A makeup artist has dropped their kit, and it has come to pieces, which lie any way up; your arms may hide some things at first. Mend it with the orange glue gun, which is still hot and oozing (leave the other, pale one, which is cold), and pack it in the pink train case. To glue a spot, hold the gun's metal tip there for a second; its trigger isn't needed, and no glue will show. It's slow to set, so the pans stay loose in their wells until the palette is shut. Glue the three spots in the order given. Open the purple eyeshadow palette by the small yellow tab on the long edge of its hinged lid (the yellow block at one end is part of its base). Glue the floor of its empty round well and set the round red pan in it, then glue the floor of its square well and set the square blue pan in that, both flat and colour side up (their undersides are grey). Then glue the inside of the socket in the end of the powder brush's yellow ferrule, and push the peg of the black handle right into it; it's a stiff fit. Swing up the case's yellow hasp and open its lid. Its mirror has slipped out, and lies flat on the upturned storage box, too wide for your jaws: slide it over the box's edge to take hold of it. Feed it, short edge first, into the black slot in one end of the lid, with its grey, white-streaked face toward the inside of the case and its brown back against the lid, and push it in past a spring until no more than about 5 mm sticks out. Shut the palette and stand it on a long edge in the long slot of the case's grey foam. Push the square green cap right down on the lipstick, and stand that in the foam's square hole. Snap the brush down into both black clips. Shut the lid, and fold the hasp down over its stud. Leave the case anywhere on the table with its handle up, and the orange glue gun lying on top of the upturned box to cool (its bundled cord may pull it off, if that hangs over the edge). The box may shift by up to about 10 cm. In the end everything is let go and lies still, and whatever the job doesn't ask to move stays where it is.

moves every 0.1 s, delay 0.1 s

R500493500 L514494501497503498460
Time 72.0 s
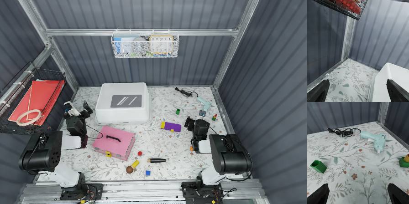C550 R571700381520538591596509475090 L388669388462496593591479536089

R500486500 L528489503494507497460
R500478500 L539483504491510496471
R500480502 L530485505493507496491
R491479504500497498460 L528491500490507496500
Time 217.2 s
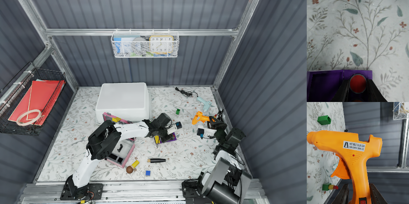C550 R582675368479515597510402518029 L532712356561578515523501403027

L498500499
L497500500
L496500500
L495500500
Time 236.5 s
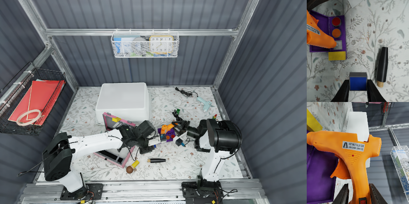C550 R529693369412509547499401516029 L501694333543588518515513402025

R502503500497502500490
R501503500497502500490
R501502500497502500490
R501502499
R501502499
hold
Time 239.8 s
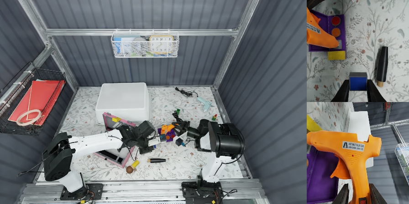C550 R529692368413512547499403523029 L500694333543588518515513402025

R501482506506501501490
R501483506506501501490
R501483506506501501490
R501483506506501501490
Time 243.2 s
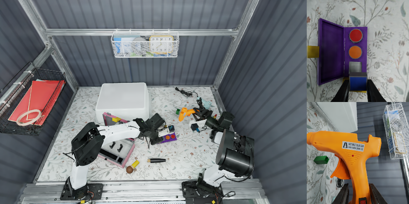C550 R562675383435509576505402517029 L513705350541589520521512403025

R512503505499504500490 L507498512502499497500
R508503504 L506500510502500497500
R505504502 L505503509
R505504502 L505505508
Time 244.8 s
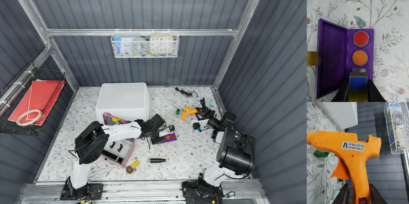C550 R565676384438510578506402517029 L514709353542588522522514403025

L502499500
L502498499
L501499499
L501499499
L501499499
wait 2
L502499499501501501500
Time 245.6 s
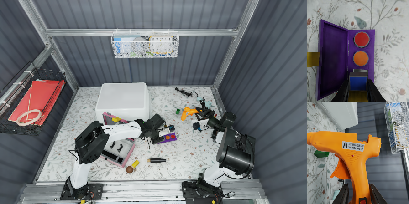C550 R565676384438510578506402518029 L514709353543588522522514403025

L503499497502502502500
L503499497502502502500
L502500499
L502501499
L502502499
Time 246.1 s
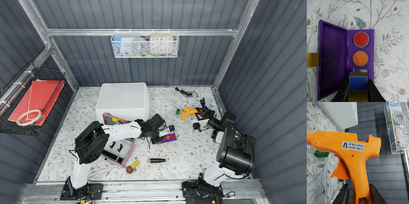C550 R565676384438510578506402518029 L514709353543588522521514403025

L502503500
L502504500
L502504500
L502503500
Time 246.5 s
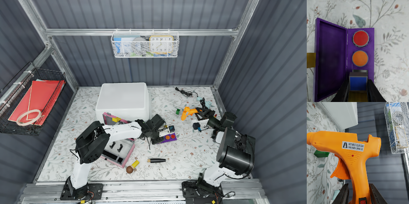C550 R565676384438510578506402518029 L514710353542588522520514403025

L502502499
L501502498
L500502497
L499503496
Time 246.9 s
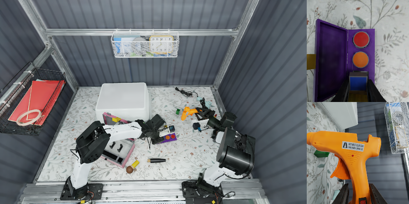C550 R565676384438510578506402518029 L515710353543588522520514403025

L498503495
L496503494
L495503494
L496501494
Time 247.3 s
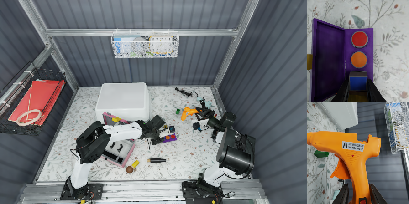C550 R565676384438510578506402518029 L514712352542588522520514403025

L497498496
L497497496
L497497496
L497497496
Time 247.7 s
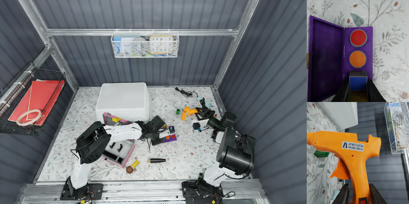C550 R565676384438510578506402517029 L515712352543588522520515403025

L497497496501500501514
L497497496500500501508
L497498496
L497498496
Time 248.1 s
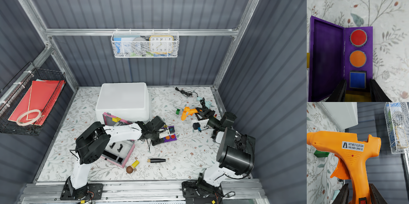C550 R565676384438510578506402517029 L515712352543588523520516403033

L497498498
L497498499
L498499500
hold
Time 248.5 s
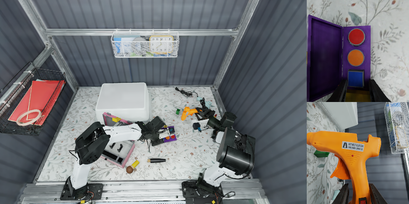C550 R565676384438510578506402517029 L514711351542588522519515403033

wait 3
L500497501
L500495500
L501491500
L501488501
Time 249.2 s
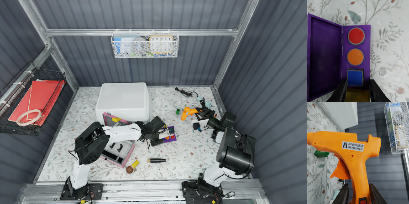C550 R565676384438510578506402517029 L513711351541589522519515403033

L503479503
L505471504
L508455505502499497500
L508442506503499497500
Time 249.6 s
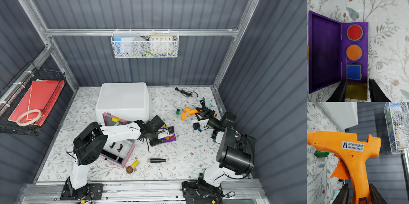C550 R565676384438510578506402517029 L512705350539590520519514403033

L507453506503499497500
L505471504502499498500
L502490502
L502499502
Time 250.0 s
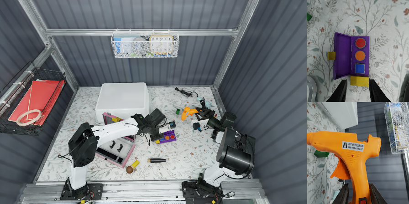C550 R565676384438510578506402517029 L513695350541589522519515403033

L504498504
L506497505
L507497505
L506498504
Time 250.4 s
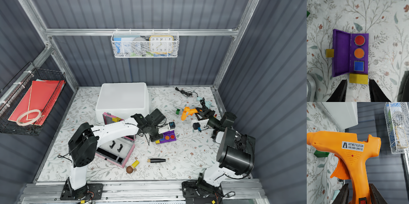C550 R565676384438510578506402517029 L513695351541589522520515403033

L504501503
L503503502
L503504501
L502504501
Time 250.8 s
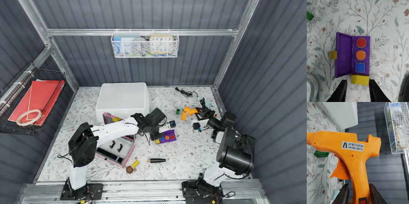C550 R565676384438510578506402517029 L514694351541588523521515403033

L502503500
hold
hold
hold
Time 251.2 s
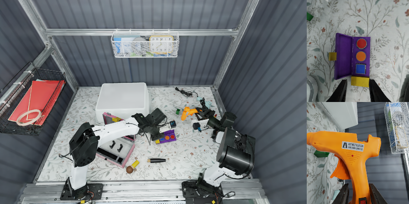C550 R565676384438510578506402517029 L514695351541588523520516403033

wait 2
L490505489495496503506
L480510478489491506506
L470514467485487509500
L462516460482484512500
L467509468486488509500
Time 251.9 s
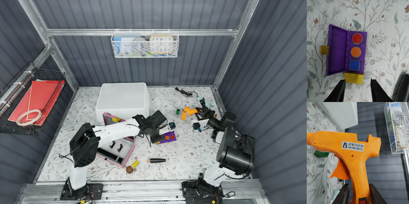C550 R565676384438510578506402517029 L510700345534593517529507404038

L466501469488487509500
L463499468488485509500
L468498472490488508500
L465500469489487510500
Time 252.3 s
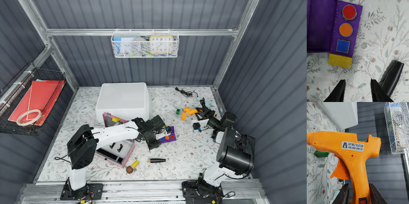C550 R565676384438510578506402517029 L503701338525596510540499408038

L461501467489486512500
L465500472491488510500
L461499469490487512500
L458498468490485513500
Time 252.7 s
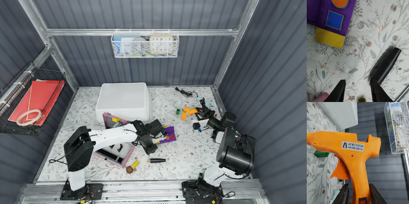C550 R565676384438510578506402517029 L496703330516599504552495415038

L463498472491488511500
L460497471492488512500
L462496472492488512500
L461496472492488512500
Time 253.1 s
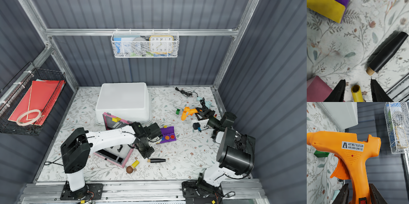C550 R565676384438510578506402517029 L490703325508600499561494421039

L467496477494491510500
L469495480495492510500
L471495481495493509500
L471495481495493509500
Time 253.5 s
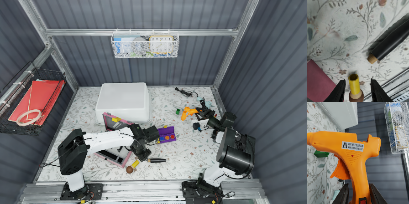C550 R565676384438510578506402517029 L485703321502600496568495427039

L471495482496494509500
L473495483496495508500
L474495484496496508500
L474495485496496508500
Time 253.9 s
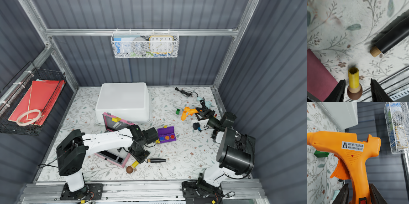C550 R565676384438510578506402517029 L482703318498600494572497430039

L474494485496496508500
L475494485497497507500
L478494487497498506500
L480495489497499506500
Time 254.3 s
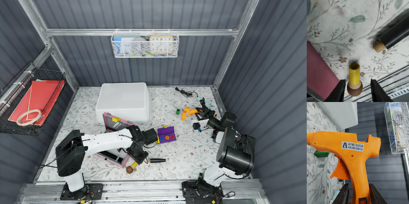C550 R565676384438510578506402517029 L480703317496600492574498433039

L481495490497499505500
L482495490497499505500
L482495491498499505500
L485496492498500504500
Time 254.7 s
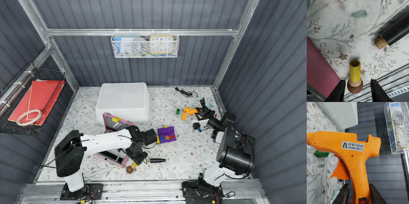C550 R565676384438510578506402517029 L478703316494599491575498433039

L489497495499500503500
L494499497
L497500499
hold
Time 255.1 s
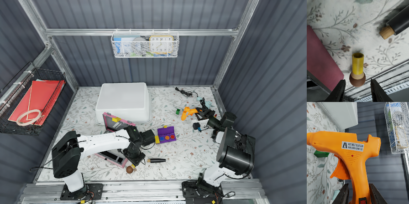C550 R565676384438510578506402517029 L475702314492599490575499434039

hold
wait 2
L500510500
L499518499
L501517499
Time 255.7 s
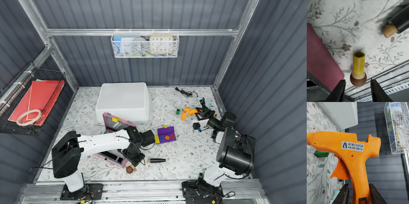C550 R565676384438510578506402517029 L473704313490599489575500433039

L505517501
L508516503502501498500
L506518503
L506516503
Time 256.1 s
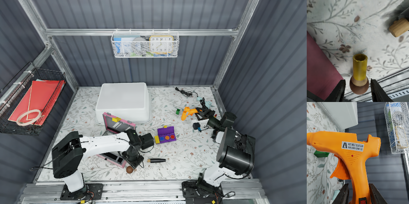C550 R565676384438510578506402517029 L473707313490599490574501433039

L505516503
L505517503
L504517502
L504516502
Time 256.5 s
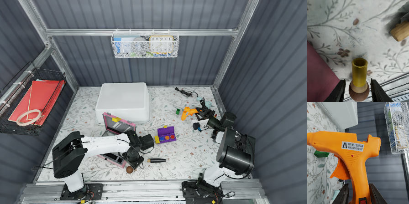C550 R565676384438510578506402517029 L473710313491599491574500433039

L504515502
L504513502
L503513502
L503511501
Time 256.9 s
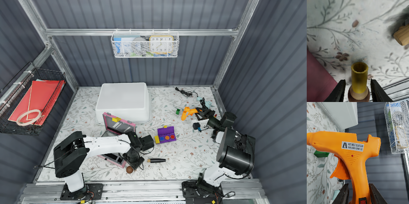C550 R565676384438510578506402517029 L474712313491599491574500433039

L503510501
L503509501
L502509501
L502509501
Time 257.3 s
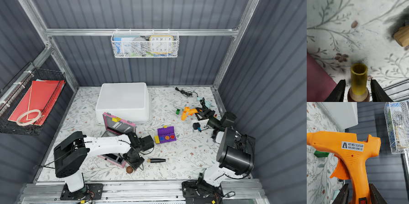C550 R565676384438510578506402517029 L474712313491599491574500433039

L502508501
L501504501
L501501501
hold
